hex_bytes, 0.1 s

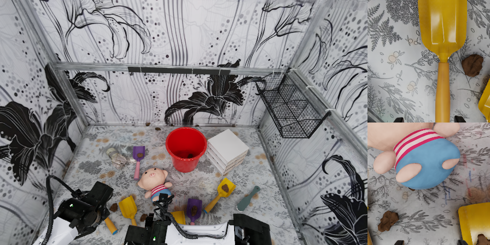R -68 779 220, -7 76 64, 99 12 -4, 43. L -319 771 209, -25 94 23, 70 1 72, 40. Camera 893, 2 73 69, 100 -3 0

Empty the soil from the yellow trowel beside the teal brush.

8A48FD81676979F8A78198008008008008008008E6
